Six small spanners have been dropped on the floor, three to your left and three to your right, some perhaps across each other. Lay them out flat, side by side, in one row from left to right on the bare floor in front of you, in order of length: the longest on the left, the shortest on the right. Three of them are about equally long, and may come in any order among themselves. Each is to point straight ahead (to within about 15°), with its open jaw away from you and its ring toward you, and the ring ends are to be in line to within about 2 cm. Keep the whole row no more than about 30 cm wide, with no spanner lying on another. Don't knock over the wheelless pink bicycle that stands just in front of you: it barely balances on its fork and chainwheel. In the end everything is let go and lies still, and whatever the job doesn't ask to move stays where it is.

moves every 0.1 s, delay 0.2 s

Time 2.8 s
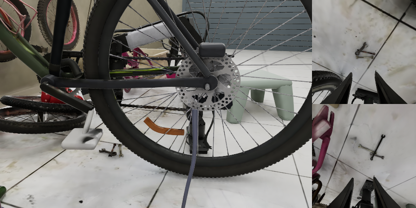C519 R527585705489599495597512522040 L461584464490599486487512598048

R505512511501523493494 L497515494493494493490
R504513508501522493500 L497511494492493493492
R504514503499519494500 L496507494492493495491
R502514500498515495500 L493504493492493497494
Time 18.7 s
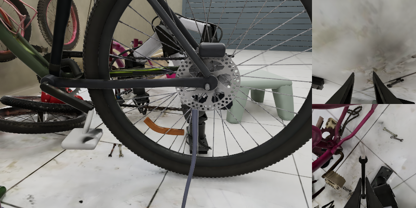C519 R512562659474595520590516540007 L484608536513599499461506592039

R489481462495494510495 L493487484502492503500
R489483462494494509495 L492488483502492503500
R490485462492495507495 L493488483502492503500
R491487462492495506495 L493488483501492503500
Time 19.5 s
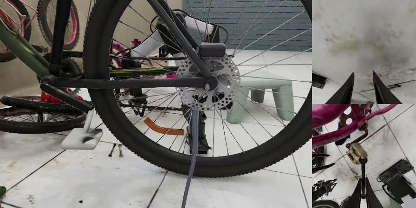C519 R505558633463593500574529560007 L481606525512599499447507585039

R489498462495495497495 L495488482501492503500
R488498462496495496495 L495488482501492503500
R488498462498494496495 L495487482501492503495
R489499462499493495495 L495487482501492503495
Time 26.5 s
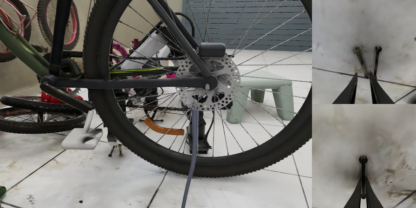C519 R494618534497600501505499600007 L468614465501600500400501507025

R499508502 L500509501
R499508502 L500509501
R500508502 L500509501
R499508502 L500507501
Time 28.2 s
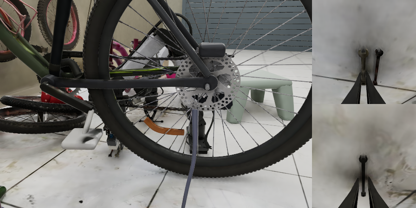C519 R494618534497600501505499600016 L467617465500600500400500507008

R495454499496498503505 L493491500500500503492
R493445505493498504500 L494475501500500503492
R494440516492499505500 L495459503500500503492
R497442527493499505500 L492452512499502507492
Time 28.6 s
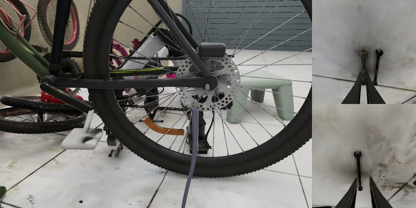C519 R495614537499600506505494600025 L468617465501600500400501507008

R499451535495499504500 L489453522498505510492
R496467527497499503500 L492467520499504508492
R496472528498499503500 L496478525499507506492
R499472533499499503500 L501483530500510505492
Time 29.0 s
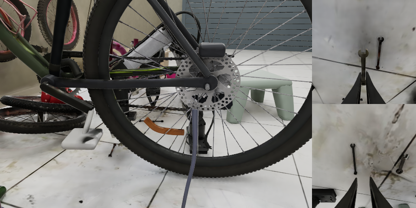C519 R496600543496600500504500600025 L471607469502600500401502511008

R500467539498500504500 L507484539500516504492
R498462539497500505500 L513488541500519503492
R498463540498500505500 L516492541500520502492
R499467541498499505500 L517494541500521502492
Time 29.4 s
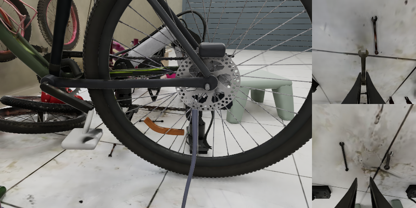C519 R497596553496600501505499600025 L472603479500600500403500525008

R500470542499499505500 L517494541500522502492
R501470543499499505500 L517494540500522502492
R501470542499499506500 L517495540500523501492
R501471542499499506500 L517495540500522501492
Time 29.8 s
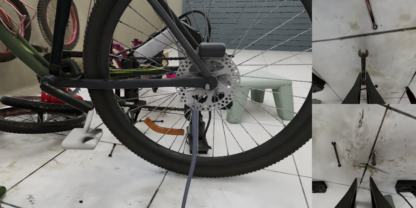C519 R498588566493600501506499600025 L478603493500600500412500547008

R501472542499499505500 L517496540500522501492
R501473543499499505500 L518497539500522502492
R502474543499499505500 L518497539500522501492
R503475543500499505500 L518498539500522501492
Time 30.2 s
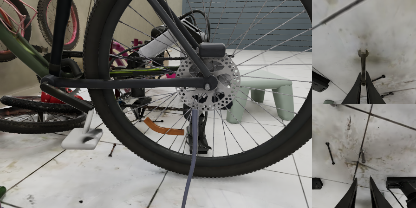C519 R499581577490599501506500600025 L483603504500600500424500565008

R503475543500498505500 L516499540500522501492
R503476543500498505500 L515500541500522501492
R503477543500498505500 L513500542501523501492
R504477543500498505500 L511498545502523502492
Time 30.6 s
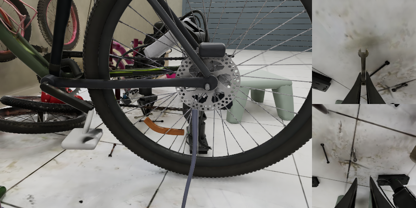C519 R500574592487599501508500600025 L491604518502600498446502584008

R504478543501498505500 L510499546503523502492
R505479542501497505500 L510501547503523502492
R506481542501497505500 L509504543503523501492
R506482543501496505500 L508505540503523501492
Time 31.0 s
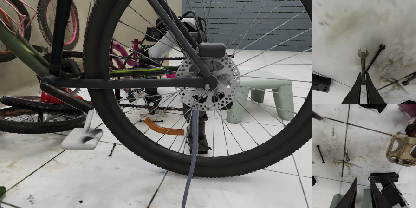C519 R501568605484599502510500599025 L497606530503600496468504595008

R507485543501496505505 L505508533504521501492
R509487542501495504505 L504509528504520501492
R512492540501494503500 L502509522504515501492
R513496538500493503500 L503509518503512500492
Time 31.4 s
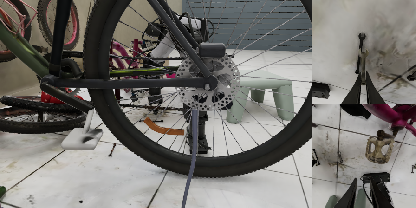C519 R501563618479598503513500599027 L500610538502600496488504599008

R514501534499492502500 L502509514503508500492
R514504530499492502500 L503509511502505500492
R513506526499491503500 L504508508502503500492
R511507524499491504500 L506509505
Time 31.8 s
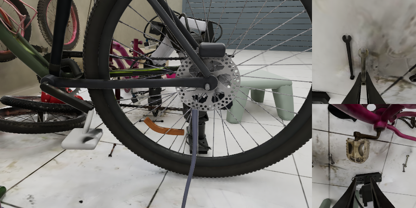C519 R504563635477597506517498599029 L499614542501600498501502600008

R510509522499490505500 L506509504
R509510520499490505500 L505509504
R509511520499490505500 L505509504
R508511520499490505500 L505509504
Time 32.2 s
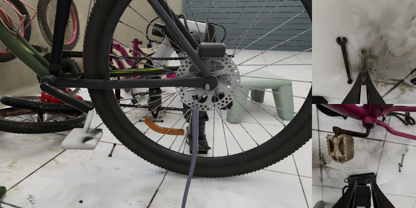C519 R508567646476597506518499598029 L499616543500600499502501600008

R508513521500490506500 L505506504
R508514521500490506500 L506506503
R508515523500490507500 L505506503
R507516525500490507500 L506506503
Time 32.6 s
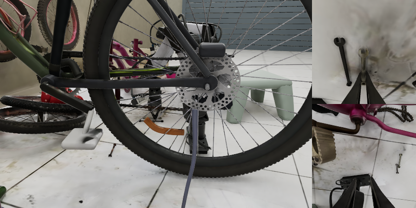C519 R512572656475597505518500598029 L499617543500600499502501600008

R506517526500490507500 L506506504
R506518527500491507500 L505506503
R506518528501492507500 L505506503
R506517528501492507500 L505506503
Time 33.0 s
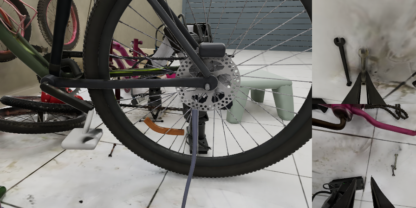C519 R516579667472596505518500598029 L499617543500600499502501600008

R505516528501492507500 L505506504
R505516529501493507500 L506506503
R505516529501494508500 L506506504
R505515530501495508500 L505506503
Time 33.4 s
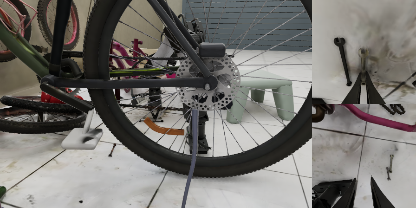C519 R519587678469595504516501599029 L499617543500600499502501600008

R504515530501496508500 L505506503
R504514531501496507500 L506506503
R504512533502497507500 L506506503
R504510537504497508500 L505506503
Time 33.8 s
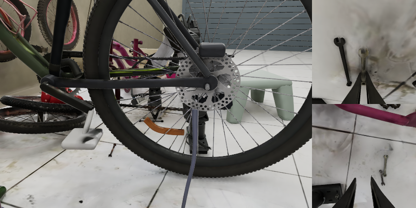C519 R522595689466594503515503599029 L499617543500600499502501600008

R503508541505498508500 L505506503
R502508541505498507500 L506506503
R501509535505498507505 L506506504
R502509531505498507505 L505506503
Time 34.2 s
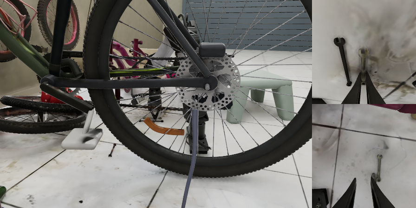C519 R525604699463593501515505599029 L499617543500600499502501600008

R501508524504498506500 L505506503
R499507521504498506500 L506506503
R498504517505499505500 L505506503
R498503515505499505500 L506506503
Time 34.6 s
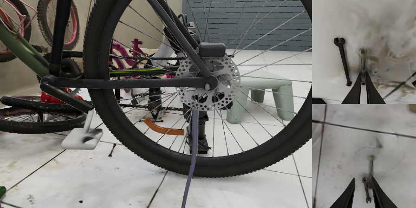C519 R526611705461592501514505599034 L499617543500600499502501600008

R498502511504499505500 L505506504
R498503506502499505500 L505506503
R498503504501499505500 L505506503
R498503502501500504500 L506506503
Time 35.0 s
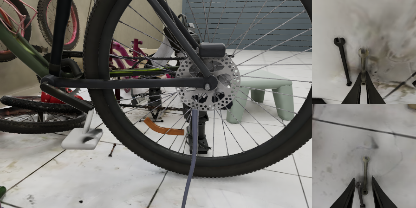C519 R526615709461592504514502599034 L499617543500600499502501600008

R498504501501500504500 L505506503
R499504500500500504500 L506506503
R499504499499500504500 L506506503
R498506499499500504500 L506506503
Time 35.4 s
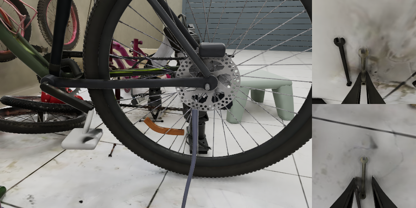C519 R526617710460592505513500599034 L499617543500600499502501600008

R498506499500499504500 L505506503
R499506498499499503500 L506506503
R500506497 L506506503
R501506497 L505506503
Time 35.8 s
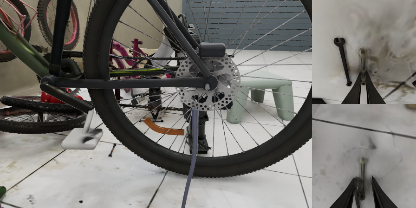C519 R526617710459591506514500599034 L499617543500600499502501600008

R501506498 L505506503
R501506498 L506506503
R501506497 L506506503
R501506498 L505506503
R501504498 L504498507502501500514
R501503497 L501489510503501501500
R501503498499499501466 L501487510503501501506
R501503498499499501466 L501485511504501501500
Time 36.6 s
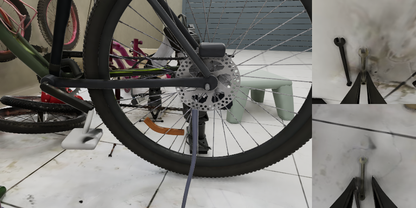C519 R526617710458591506514500599034 L499617543500600499502501600015

R502502499500499501490 L498471511505501501507
R502502499500499501493 L496456509505501502509
R502502500500499501493 L494457513507501503505
R501497503502500501493 L488463505509499504500
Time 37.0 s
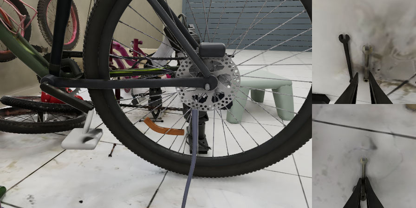C519 R526617710457590505514501599008 L500615541502600496502504600023

R500491507504500501494 L484470490506496502500
R500476506503500501494 L482476479505492501500
R500462505503500501493 L482480477505489502500
R500460508505500502494 L489487484504492501500
